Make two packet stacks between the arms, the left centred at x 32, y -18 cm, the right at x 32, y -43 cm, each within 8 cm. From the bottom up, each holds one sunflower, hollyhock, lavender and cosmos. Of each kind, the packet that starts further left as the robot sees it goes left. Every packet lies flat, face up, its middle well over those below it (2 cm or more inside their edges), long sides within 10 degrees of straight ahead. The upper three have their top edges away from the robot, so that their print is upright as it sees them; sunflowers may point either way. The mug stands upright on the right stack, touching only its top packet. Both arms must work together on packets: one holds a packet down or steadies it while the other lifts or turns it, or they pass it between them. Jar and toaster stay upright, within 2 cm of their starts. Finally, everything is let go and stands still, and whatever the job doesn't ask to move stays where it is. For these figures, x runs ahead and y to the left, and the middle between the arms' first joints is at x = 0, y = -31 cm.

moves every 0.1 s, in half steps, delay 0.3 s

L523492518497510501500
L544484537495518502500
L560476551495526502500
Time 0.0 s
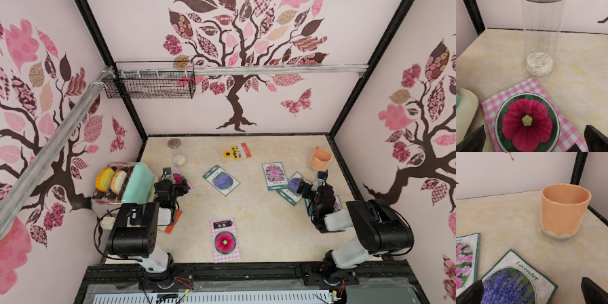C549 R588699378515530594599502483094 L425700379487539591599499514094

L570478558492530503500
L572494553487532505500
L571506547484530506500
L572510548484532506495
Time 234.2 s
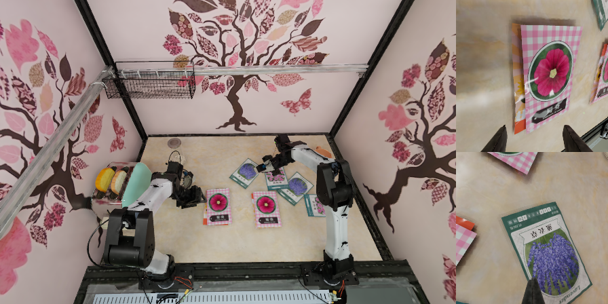C549 R526704387432573499458462583000 L462701349553584512584446506053

L495498502504500506500
L495498502504500506500
L494498504504500506500
L494498504505500504500
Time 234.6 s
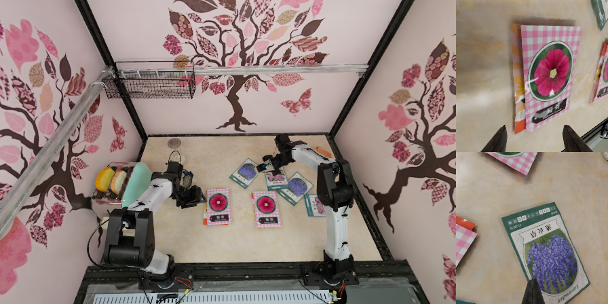C549 R526704387432573500458462582000 L461701349553584512584447506053

L494498504505500504500
R491516491500498500500 L515490525510508507500
R484530481500496500500 L533480547515516510500
R479538479502494501500 L541476562517518510500
R478536490504494502500 L545486568516520512505
R482530505507496503500 L543498567515518514505
R488530512507498503500 L544502566515518514500
R490534511505498503500 L544504570518520513500
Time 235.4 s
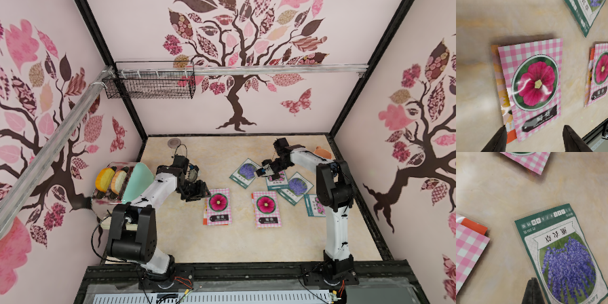C549 R526709382433574496457465583000 L467697355552584513585448496054

R492536507 L546504575520520514500
R493536505 L544504574521520512500
R494538504 L547508574521520512500
R494538504 L549512574521522512500
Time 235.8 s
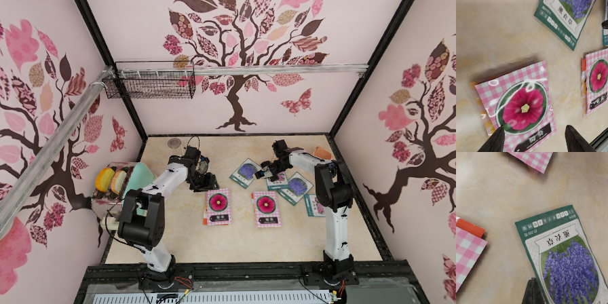C549 R525711383432574498456462582000 L475696365550585513586452484058

R495536502 L547514574521520512500
R496538500 L549518574521520512505
R495538497 L547520574520522514505
R494536499 L546520571520520514500
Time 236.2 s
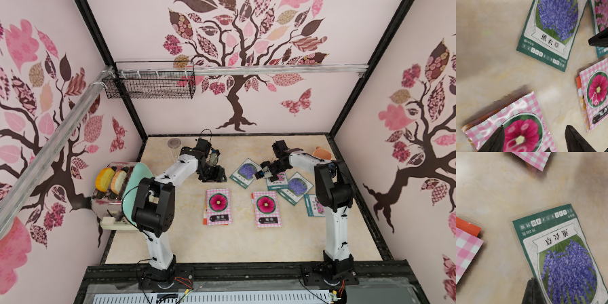C549 R525711383432573499456460581000 L484696376549586514585456471058

R496536500 L547526569520522514500
R496536500 L547532565517522515500
R496536500 L545534564517522515500
R496534500 L542542560515520514500
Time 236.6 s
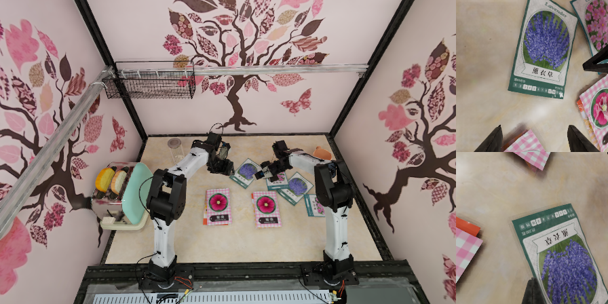C549 R525712384432573499456460581000 L493697387548586517583462458062

R496534500 L537544553515520514500
R496528500 L532542549514518513500
R496518500 L527538540512516512500
R495514502 L515542525508510511500
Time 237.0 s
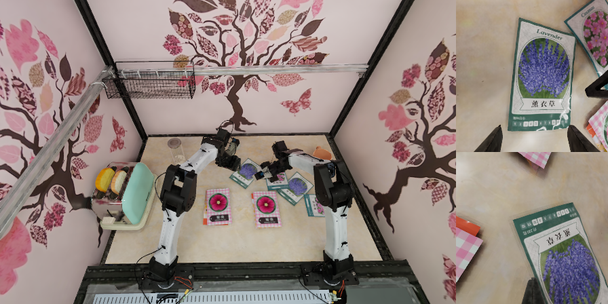C549 R525713383432573499456461581000 L501701398547586519578469447062

R496516500 L506544510505506509500
R496516500 L500544504503502508500
R496516500 L500546504504502506500
R496516500 L500546504504500506500
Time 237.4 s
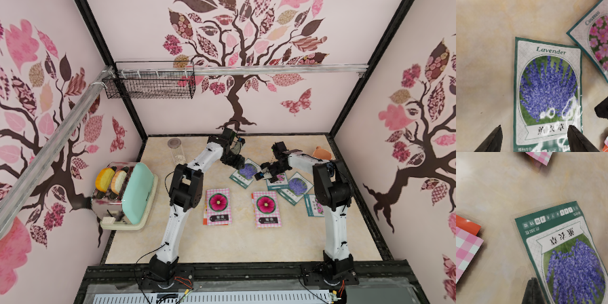C549 R525714383432573498456461581000 L506705403546587519575473440062

R496516500 L500546504504500506500
R496514500 L501542507504500506500
R496512500 L501540507505500504500
R496512500 L502540505
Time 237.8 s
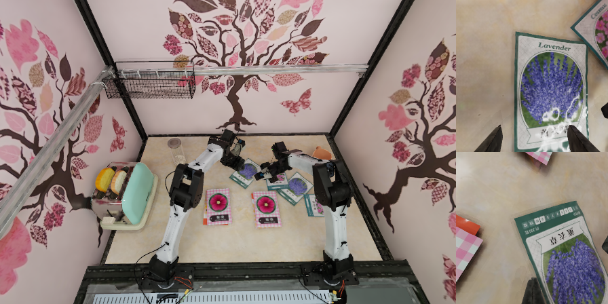C549 R525714383432573498456461581000 L505708403546587519575474439062

R496512500 L500540504
R496512500 L502532505
R496512500 L502528505
R496512500 L500528504
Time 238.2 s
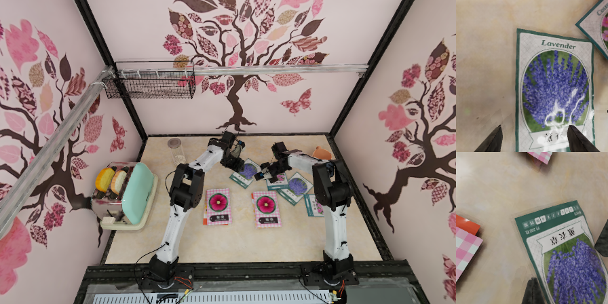C549 R525715383432573498456461581000 L505710403546587519575474439062

R496508500 L501530503
R496502500 L499530502
R496496500 L501530503
R496496503 L499530502
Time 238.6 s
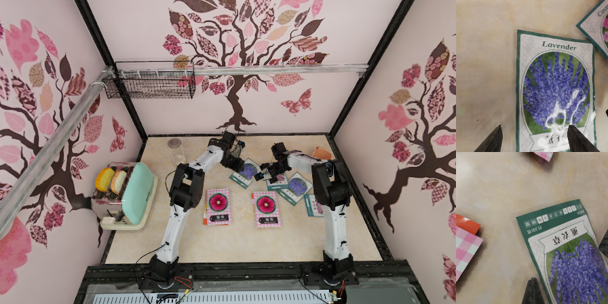C549 R525716383432574498456462581000 L506710403546587520575474439062

R497496501 L499528502
R497496501 L499530502
R497496501 L499530502
R497496501 L499528502
R497496501 L499528502
R497496501 L499530502
R497496501 L499528502
R495498502 L502534501501502507500
R494502504 L504540500499502506500
R496506505 L507544499500502504500
R496508503 L510546498
R498506504 L509538500
R498504504 L509538500
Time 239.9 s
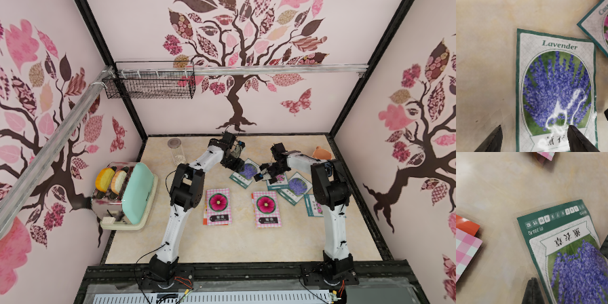C549 R524717383432574497456462581000 L506711403546587519575474439062

R499508502 L507540499
R500510500 L505538498
R500512500 L504536500
R501512498 L504530502
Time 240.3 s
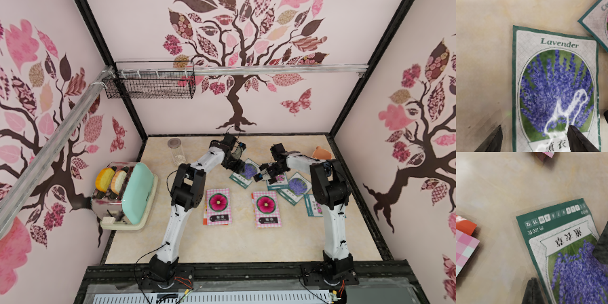C549 R524718384432573498456462581000 L507713403546587519574474438062

R502512496 L502530501
R502512496 L502528501
R502512496 L502528501
R503512495 L502528501
